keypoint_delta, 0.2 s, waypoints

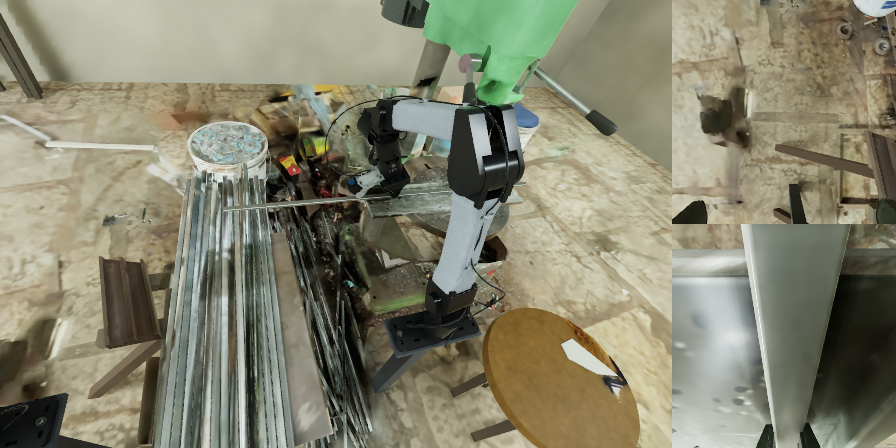R 231 543 605, 36 93 8, -24 1 97, 13. L -586 336 310, -12 89 43, 96 -1 28, 92. Camera 569, 10 75 65, 99 -14 0

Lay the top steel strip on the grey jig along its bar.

R501501500503500490498500511 L500500500500499500500499501
